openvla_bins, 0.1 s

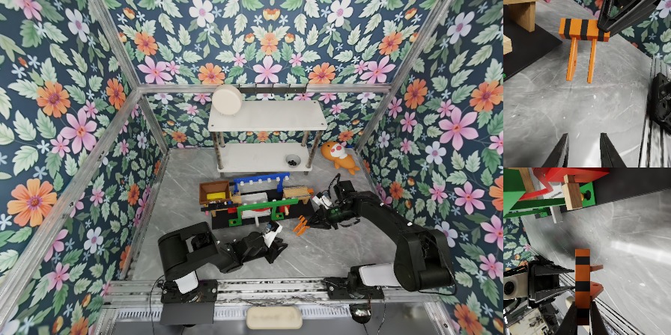R 236 228 827, -74 46 50, 68 52 52, 12. L 124 306 826, 85 0 53, 49 36 -79, 30. Camera 908, 0 -63 -78

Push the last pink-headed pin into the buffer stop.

133 122 130 137 135 122 0 133 121 130 142 123 129 81
